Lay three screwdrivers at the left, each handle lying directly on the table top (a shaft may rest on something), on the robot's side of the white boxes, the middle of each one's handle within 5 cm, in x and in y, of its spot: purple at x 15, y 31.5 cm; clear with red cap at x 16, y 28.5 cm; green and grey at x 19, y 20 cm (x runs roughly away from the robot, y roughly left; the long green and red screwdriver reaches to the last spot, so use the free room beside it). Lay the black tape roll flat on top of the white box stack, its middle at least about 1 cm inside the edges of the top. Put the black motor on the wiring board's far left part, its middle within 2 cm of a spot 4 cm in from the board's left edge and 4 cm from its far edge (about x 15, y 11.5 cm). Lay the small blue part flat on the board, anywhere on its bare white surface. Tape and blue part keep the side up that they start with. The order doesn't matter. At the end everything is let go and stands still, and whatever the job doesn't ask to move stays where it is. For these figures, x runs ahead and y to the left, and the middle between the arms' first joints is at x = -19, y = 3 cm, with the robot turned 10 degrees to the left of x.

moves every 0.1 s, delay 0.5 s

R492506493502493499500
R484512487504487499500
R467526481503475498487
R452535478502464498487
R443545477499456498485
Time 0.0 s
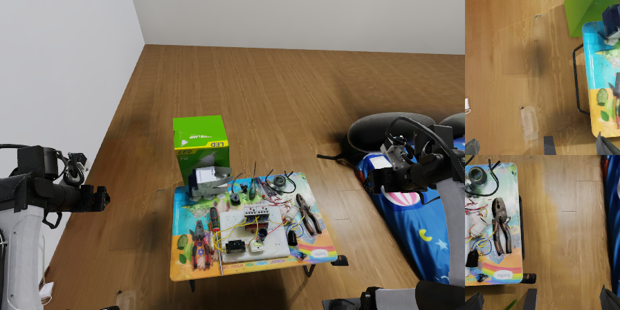C548 R605647353496588547600501507092 L399645341499588548600500503092

R441549477498454498491
R440549477498453498487
R440549476499453498490
R441554477498454497487
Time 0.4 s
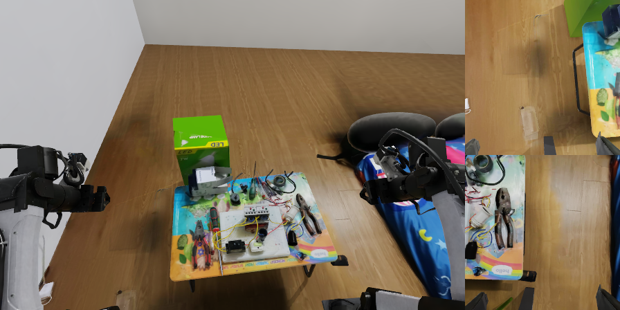C548 R598656348489588546597499524080 L399645341499588548600500503092

R442559476496455497491
R448561476496459496487
R453562477496462497490
R466553481498471498495
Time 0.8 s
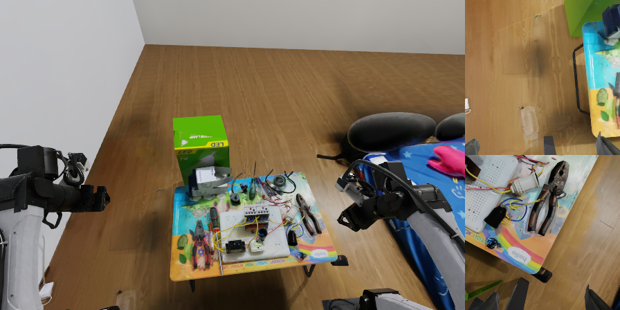C548 R580675340473591531575499566062 L399645341499588548600500503092

R477545485498479499500
R488533490499488500500
R493525494499493501500
R495514496500495501500
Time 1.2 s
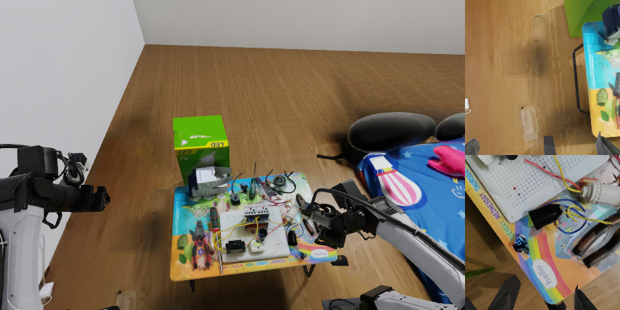C548 R562696333467593514538500592045 L399645341499588548600500503092

R495506496500496501500
R494501497500496502500
R494500497500497502500
R495500498500497502500
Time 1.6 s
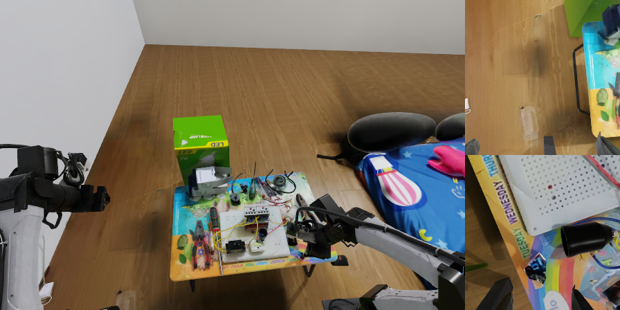C548 R558709330468594508524500597045 L399645341499588548600500503092

R495500498500497502500
R496500498
R497500498
R498500498
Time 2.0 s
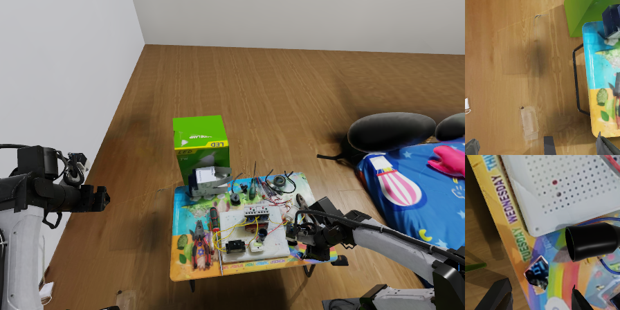C548 R558711330468594507523500597045 L399645341499588548600500503092

hold
hold
hold
hold
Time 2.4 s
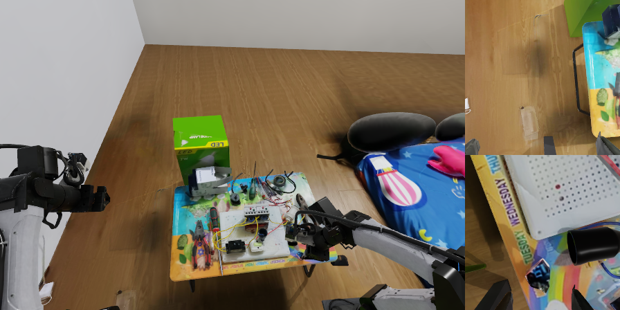C548 R557711329466594507521500598045 L399645341499588548600500503092

R499508500
R498517499
R499523497
R501524497
R502517498
R502512499
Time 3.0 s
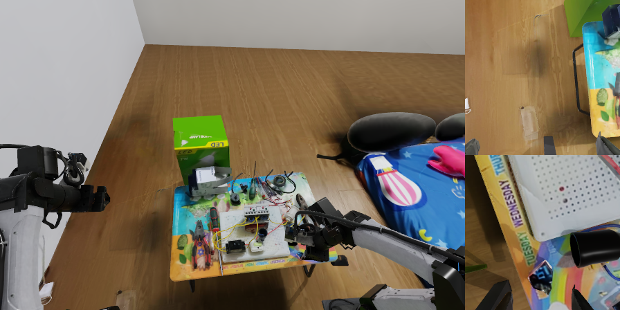C548 R557711329466594507520500598045 L399645341499588548600500503092

R502506500
R501503500
hold
hold
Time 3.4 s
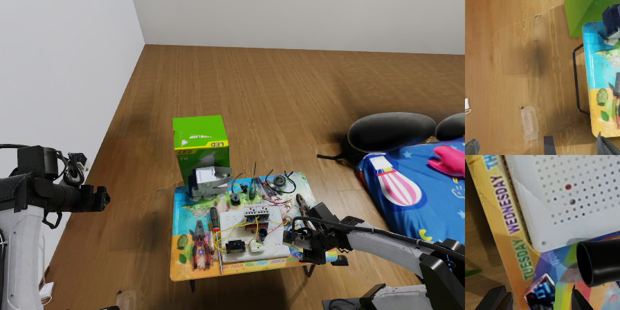C548 R556718329465593507519500598045 L399645341499588548600500503092

hold
R501501501500501499460
R501501500500501499460
R501501500500501499475
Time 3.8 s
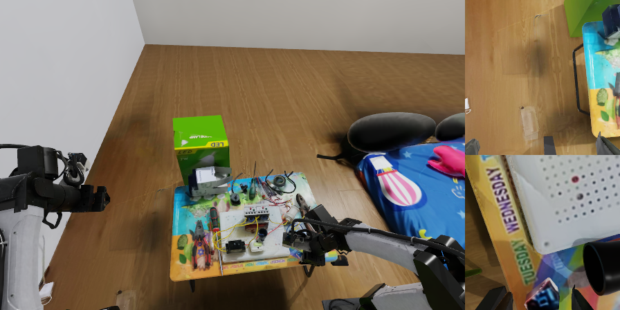C548 R556720329465594506519500598045 L399645341499588548600500503092

R501500501500501499475
R502501501500501499475
R500481504502501501490
R498462506504500502490
R485443512505500502490
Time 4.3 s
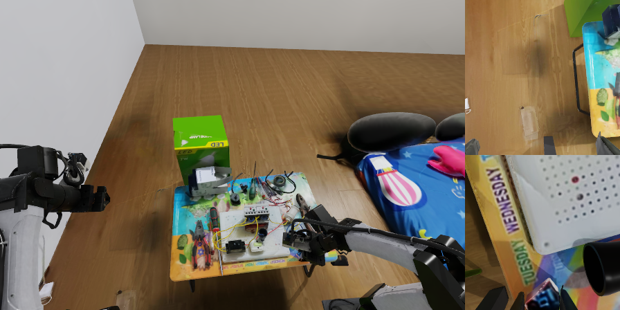C548 R556720329465594506519501598026 L399645341499588548600500503092

R471432522506500504490
R456452531505501503490
R448476538504502502490
R461510532
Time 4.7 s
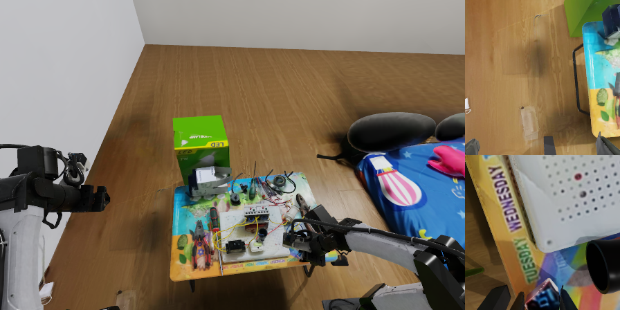C548 R557719327467594504520503598026 L399645341499588548600500503092

R478527525500503499490
R492527516500503499490
R498524509
R502517504
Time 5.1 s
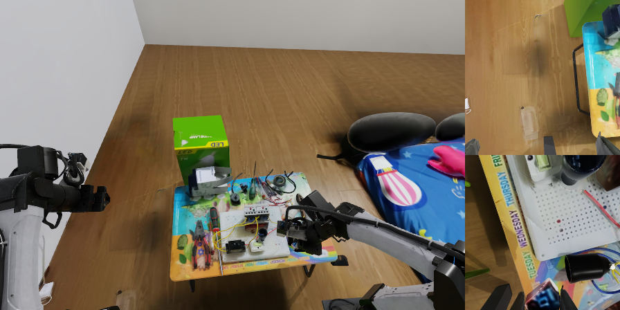C548 R547703332465593505517501598026 L399645341499588548600500503092

R503514502
R503508502
R503504502
R503501503
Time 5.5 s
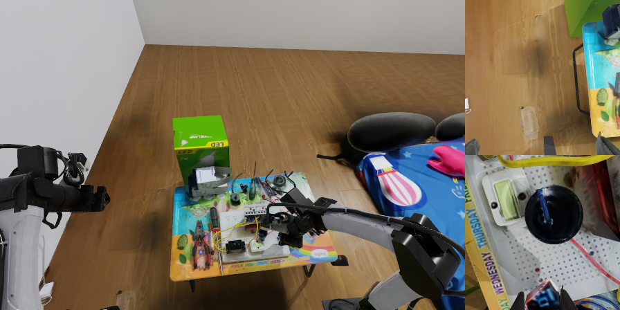C548 R538712339465593506519501598026 L399645341499588548600500503092

R502500503
R502500503
R502500503
R502500503
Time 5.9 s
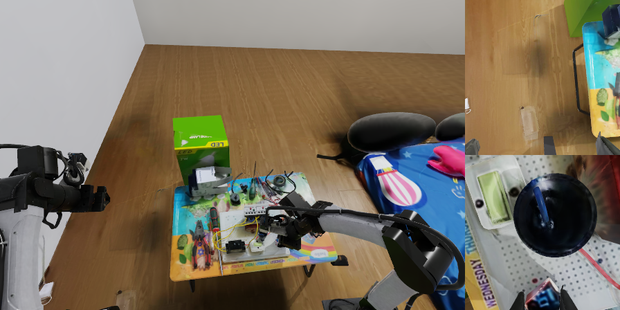C548 R538716339465594505519501598026 L399645341499588548600500503092

R501500502
hold
R500500501500500500514
R500500501500500500512
R500499501500500500510
hold
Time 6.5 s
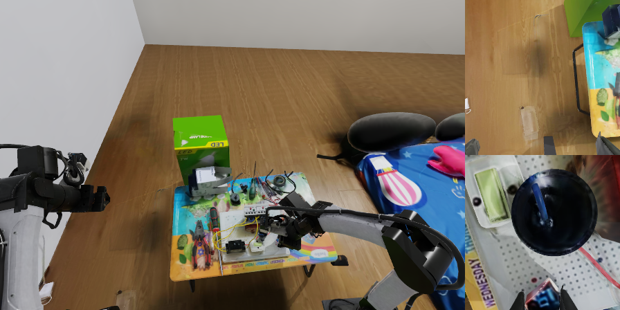C548 R538716339466594506519501598026 L399645341499588548600500503092

hold
hold
R499477504503500502500
R497455506505500503500
R498443528507512508500
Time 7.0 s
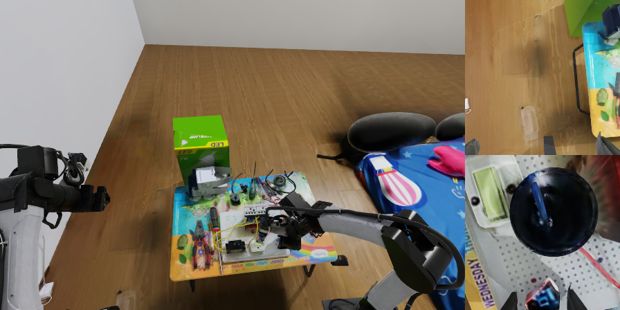C548 R538716339466594506519501598037 L399645341499588548600500503092

R499438551510524513500
R506459559507535513507
R509478557503539511507
R508485558504542511508
R508488560504543511505
R510490560506544511506
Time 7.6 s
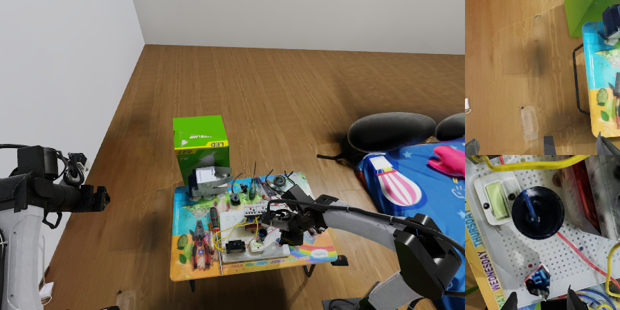C548 R539704346463592513529498596037 L399645341499588548600500503092

R511489561507545510500
R513491561508546509506
R514493562510547508505
R516495563511548506512
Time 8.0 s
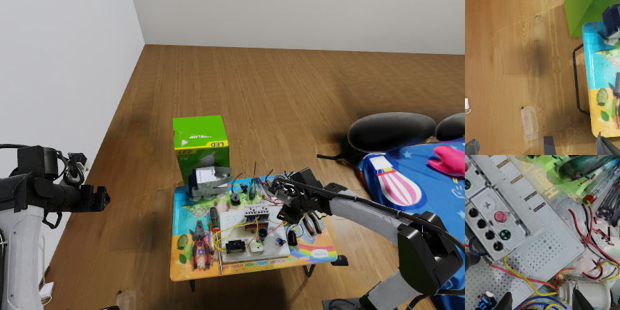C548 R541699365461586534564499577048 L399645341499588548600500503092

R517497563512548505510
R517500561513548503500
R517503558514546502500
R514509545513538501500
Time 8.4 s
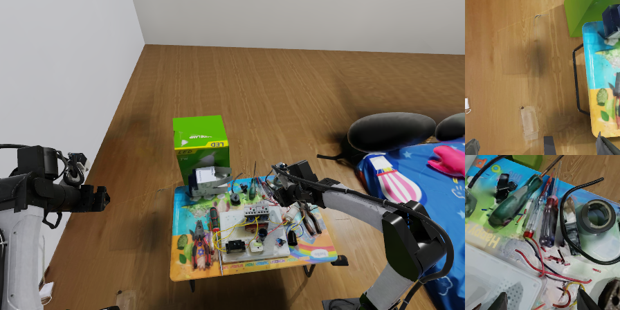C548 R542698385473579556590501543055 L399645341499588548600500503092

R510514532512531500500
R506516516508520499500
R502516507506512499500
R499506503505506500500
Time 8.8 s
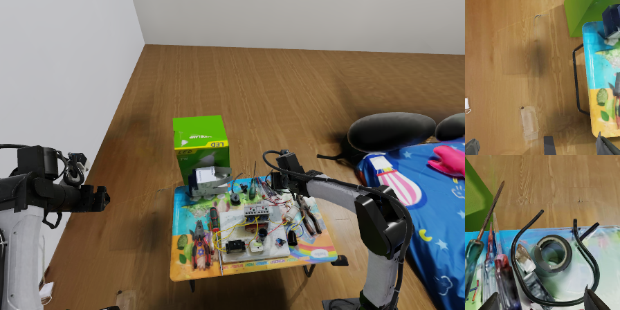C548 R546701403497573568600501504065 L399645341499588548600500503092

R497500501503503499500
R497500498
R496501497
R496501497
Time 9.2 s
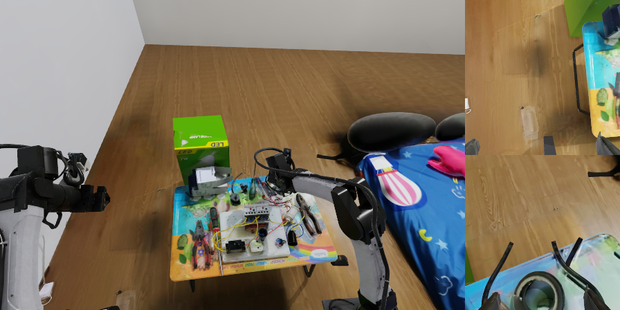C548 R550710413519568571597501474065 L399645341499588548600500503092

R496501497
R496501498
R498501499
hold
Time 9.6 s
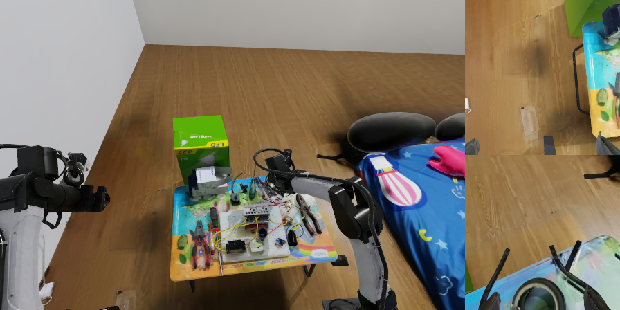C548 R551710414520566572596502472065 L399645341499588548600500503092

hold
hold
hold
hold
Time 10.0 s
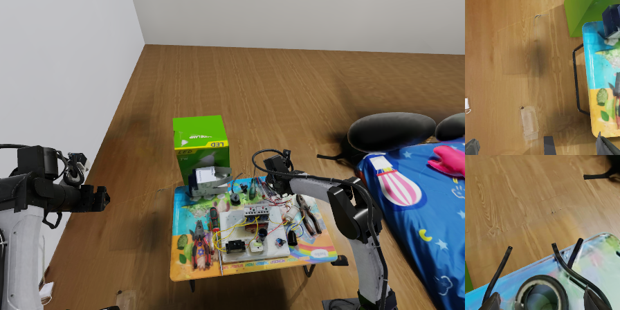C548 R550710413521566573596501472065 L399645341499588548600500503092

hold
R499498501
R499498501
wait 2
R499508500
R499516500
R500524500
R501529497
R503527494
R504523492
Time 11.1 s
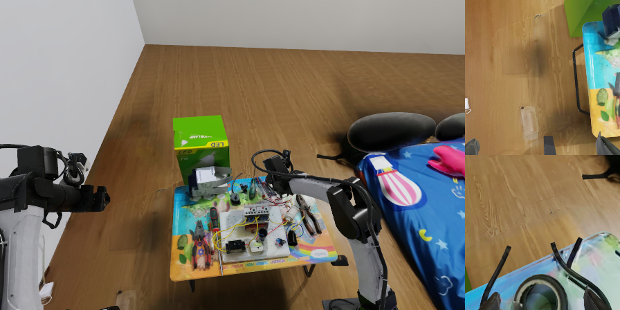C548 R550710413521565573596500472065 L399645341499588548600500503092

R504517493
R504513493
R503511493
R503511493
